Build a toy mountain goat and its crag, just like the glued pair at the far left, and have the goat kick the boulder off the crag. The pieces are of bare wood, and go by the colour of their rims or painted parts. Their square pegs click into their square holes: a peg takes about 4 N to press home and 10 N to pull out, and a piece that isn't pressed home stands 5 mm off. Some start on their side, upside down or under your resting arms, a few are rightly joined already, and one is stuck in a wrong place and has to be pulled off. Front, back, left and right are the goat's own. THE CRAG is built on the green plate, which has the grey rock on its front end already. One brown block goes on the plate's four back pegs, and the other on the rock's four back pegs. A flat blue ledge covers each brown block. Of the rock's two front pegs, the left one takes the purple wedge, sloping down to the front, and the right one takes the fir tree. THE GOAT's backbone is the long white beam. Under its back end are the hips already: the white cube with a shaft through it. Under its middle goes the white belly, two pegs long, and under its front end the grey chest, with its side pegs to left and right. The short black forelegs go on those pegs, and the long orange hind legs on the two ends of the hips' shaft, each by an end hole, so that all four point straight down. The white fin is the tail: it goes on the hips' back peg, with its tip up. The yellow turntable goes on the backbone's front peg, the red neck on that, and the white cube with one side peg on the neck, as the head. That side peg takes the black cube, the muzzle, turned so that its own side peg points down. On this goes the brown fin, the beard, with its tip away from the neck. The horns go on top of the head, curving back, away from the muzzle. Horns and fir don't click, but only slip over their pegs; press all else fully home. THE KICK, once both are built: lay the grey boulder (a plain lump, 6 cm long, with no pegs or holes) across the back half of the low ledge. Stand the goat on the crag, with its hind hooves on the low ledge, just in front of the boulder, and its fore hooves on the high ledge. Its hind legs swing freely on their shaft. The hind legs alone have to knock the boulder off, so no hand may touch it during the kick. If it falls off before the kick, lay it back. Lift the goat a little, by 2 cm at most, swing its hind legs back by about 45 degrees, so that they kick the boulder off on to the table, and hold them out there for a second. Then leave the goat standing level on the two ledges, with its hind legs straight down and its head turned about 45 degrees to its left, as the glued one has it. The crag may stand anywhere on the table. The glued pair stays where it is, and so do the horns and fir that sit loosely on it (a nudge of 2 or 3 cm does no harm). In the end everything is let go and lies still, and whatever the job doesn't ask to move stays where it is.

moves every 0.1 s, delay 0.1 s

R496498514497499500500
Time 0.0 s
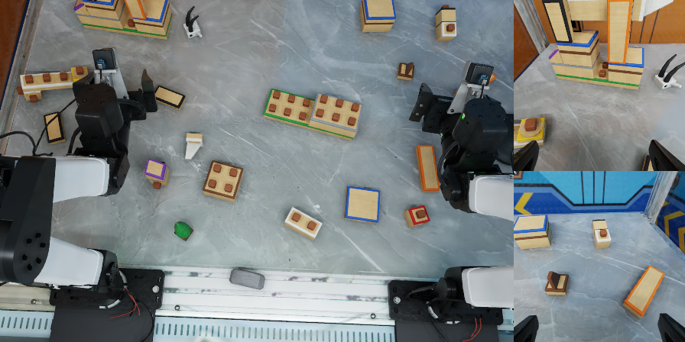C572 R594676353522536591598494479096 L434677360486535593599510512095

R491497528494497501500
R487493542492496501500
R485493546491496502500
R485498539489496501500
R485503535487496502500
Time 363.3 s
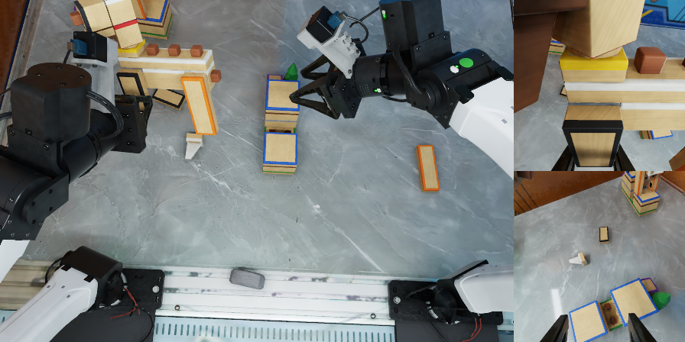C572 R516644336423558525540514590048 L458635323523564573597482484032

R467515527501503494500 L504498494499504498490
R477514522500503495500 L504499494499504498490
R478519520501504495500 L504499495499503498490
R476520520502503495500 L503499497
R468524524503503495500 L502500499
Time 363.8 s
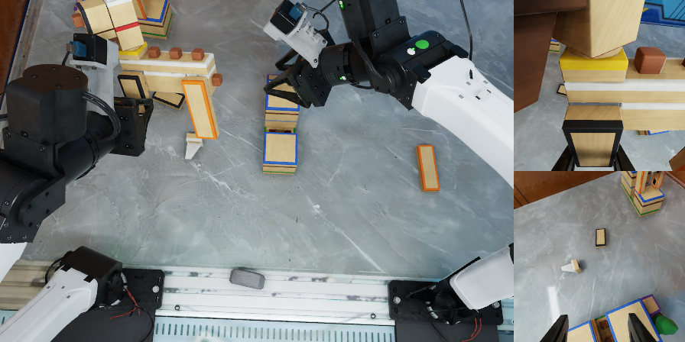C572 R505648343426562525540512591048 L459635322526564572596481482032

R476521518502503496500
R478523517502503496500
R476523517503504496500
R468527520504503497500
R476524515502503497500
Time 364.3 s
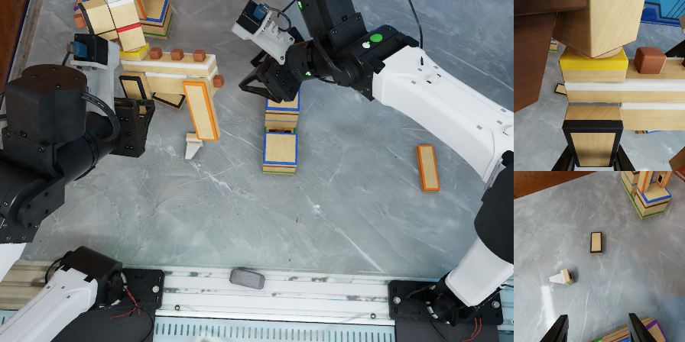C572 R494656348428565525539508592048 L459635321527564572596480481032

R476527513502503497500
R475526514503504497500
R468529516504503497500
R477526513503503497500
R477529510503503497500
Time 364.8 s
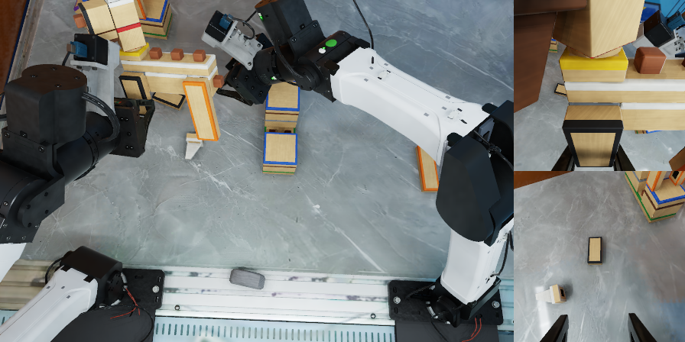C572 R483666350430567524538506592048 L459635321527564572596480481032

R477529509503504497500
R470533511504504497500
R477528509503503497500
R480529506503503497500
R483525507503504498500
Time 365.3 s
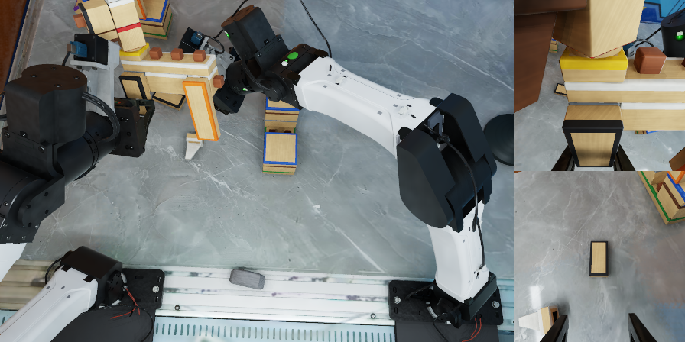C572 R474675350432570524537504593048 L459635322527564572596480481032

R482523508504504499500
R484524509503504498500
R488521506502503498500
R490518507502503499500
R492516507502504499500
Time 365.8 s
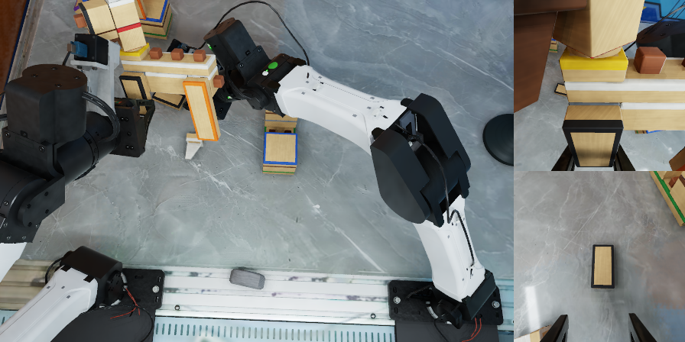C572 R468681351433570526537501593048 L459635322527564572596480481032

R492516508502504499500
R492516507501504499500
R493517506501503499500
R493517506501503499500
R494517506501503499500
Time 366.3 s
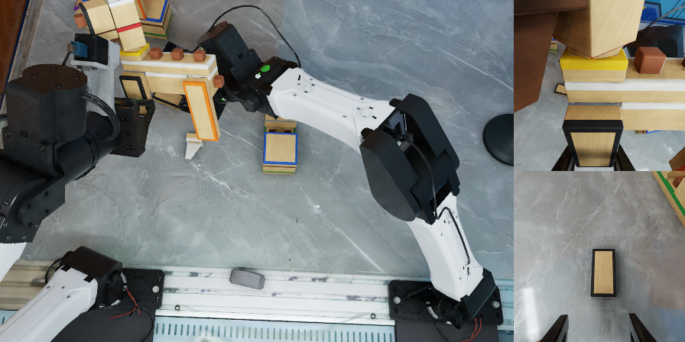C572 R466683352433570527538501593048 L459635322527564572596480481032

R495514505501503499500
R497512505501503499500
R499510505501503499500
R499510505501503499500
R499511505501503499500
R499511505501503499500
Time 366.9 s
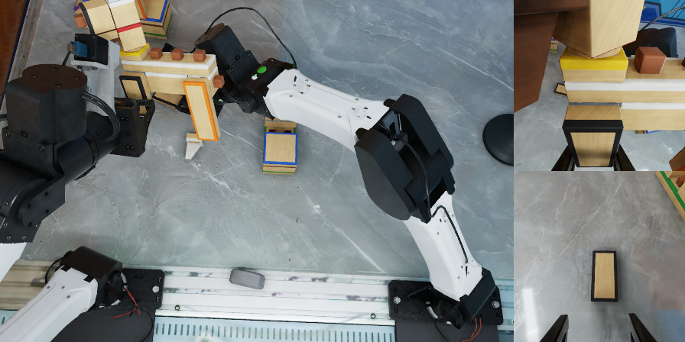C572 R465684352433569527538500592048 L459635322527564572596480481032

R500510504501503499500
R500506502
R500502501
hold
hold
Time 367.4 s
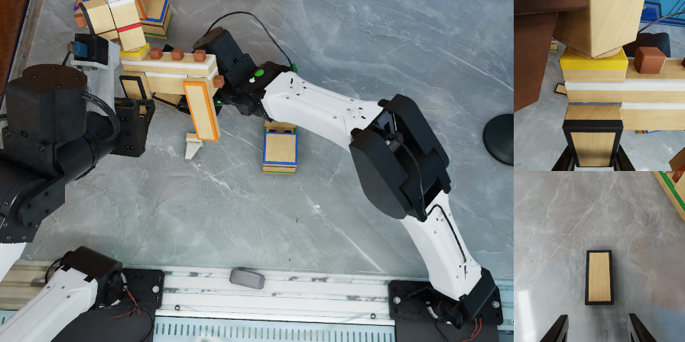C572 R465686353435569530541499591048 L459635322527564572596480481032

R501502499
R502503499
R501503498
R501503498
R502503499
R501502499
R501502498
R498506500
R495510502
R492513504
R488512505500500499500
R486505507
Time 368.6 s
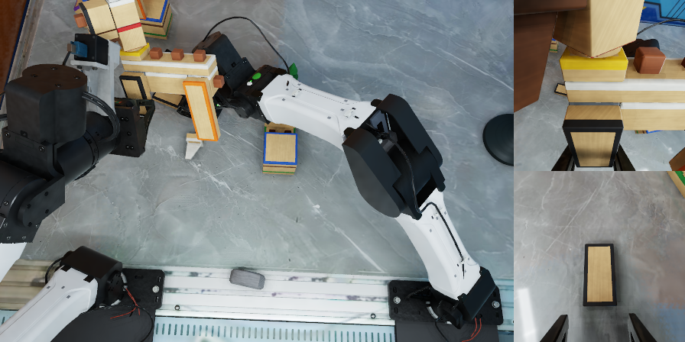C572 R464693353436572528540500591048 L459635322527564572596480481032

R485499507
R488498506
R492498505
R494500505
R493501505
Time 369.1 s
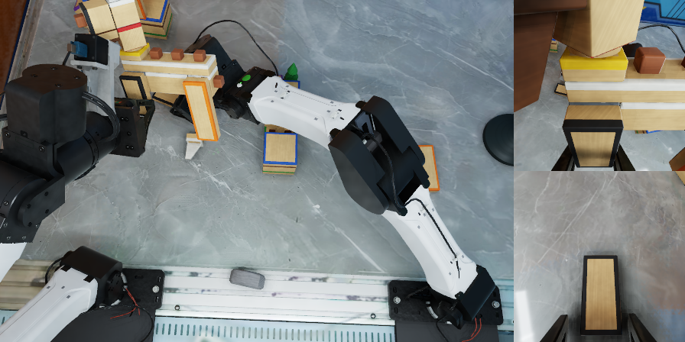C572 R460695355436571529540499592048 L459635322527564572596480481032

R492501505
R492501504
R494499503
R496498502
R498498501
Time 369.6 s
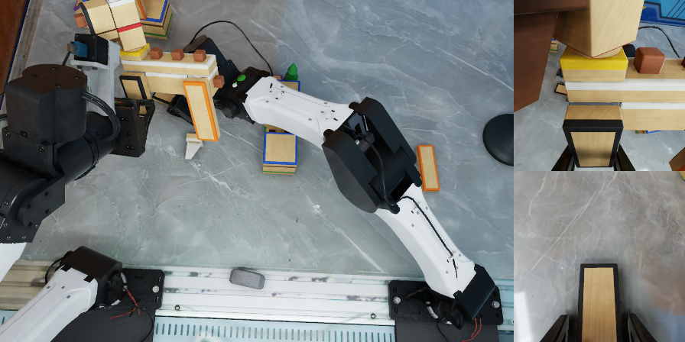C572 R458696356435570529540499592048 L459635322527564572596480481032

R499498501
R499498501
R499498501
R499498501
R499498501
R499498501
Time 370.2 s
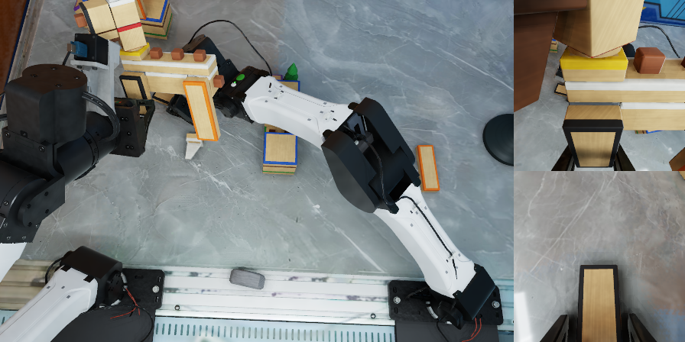C572 R458696356436571529541499591048 L459635322527564572596480481032

hold
hold
hold
hold
R500500500500500501460
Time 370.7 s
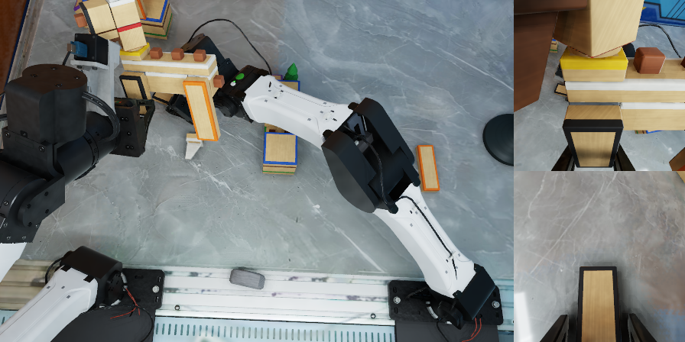C572 R457696356436571530541499591048 L459635322527564572596480481032

R500500500500500501460
R500500500500500501470
R500500500500500501469
R500500500500500501469
hold
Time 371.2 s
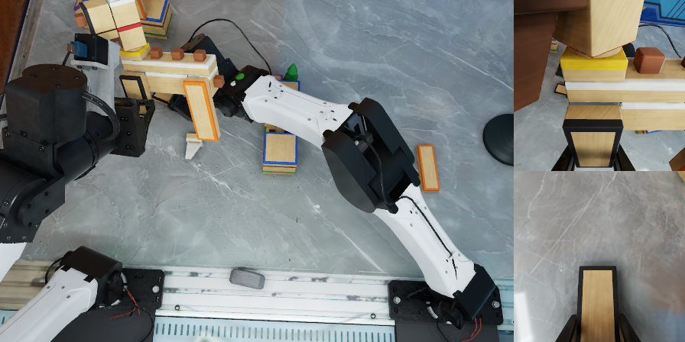C572 R457695357436571530541499591031 L459635322527564572596480481032

hold
hold
hold
hold
hold
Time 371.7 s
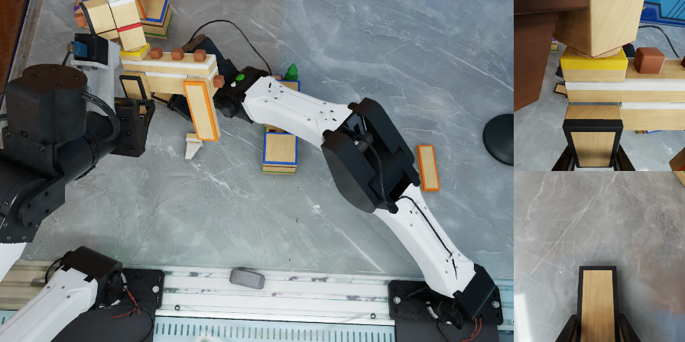C572 R457696357435570530541499591031 L459635322527564572596480481032

R501491499
R501482499
R503468500
R505453501499501500490
R504449502
R511441504499502503490
